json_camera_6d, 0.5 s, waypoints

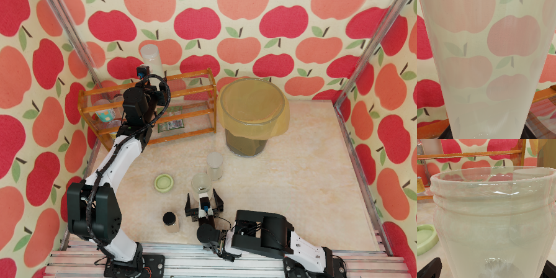R -26 212 902, -19 -79 59, 98 -15 11, 95. L -180 -204 827, 15 -81 57, 99 11 -10, 54. Camera 919, -2 -57 -82
{"right": {"position": [-0.026, 0.212, 0.902], "rotation": [0.004, -0.598, -0.802, 0.982, -0.148, 0.115], "gripper": 0.095}, "left": {"position": [-0.180, -0.204, 0.827], "rotation": [-0.017, -0.574, -0.819, 0.989, 0.112, -0.100], "gripper": 0.054}}

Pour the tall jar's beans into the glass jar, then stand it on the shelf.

{"right": {"position": [-0.024, 0.206, 0.906], "rotation": [-0.022, -0.592, -0.806, 0.986, -0.145, 0.080], "gripper": 0.096}, "left": {"position": [-0.180, -0.204, 0.827], "rotation": [-0.017, -0.574, -0.819, 0.989, 0.112, -0.100], "gripper": 0.037}}
